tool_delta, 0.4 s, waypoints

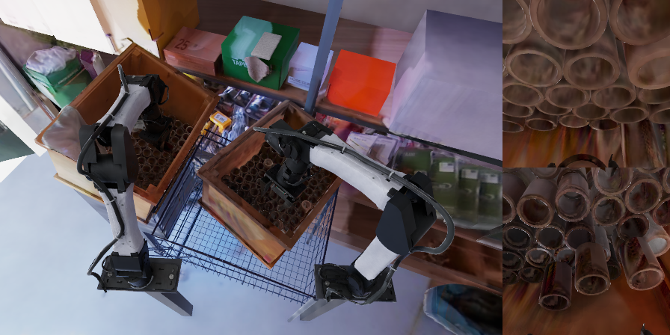R 70 724 359, -32 93 -21, 74 11 -67, 60. L -284 777 587, 0 100 -2, 34 2 94, 29. Camera 1715, 1 84 54, 100 -1 0

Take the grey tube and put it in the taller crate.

R480476533512490536505 L495497525500499500471
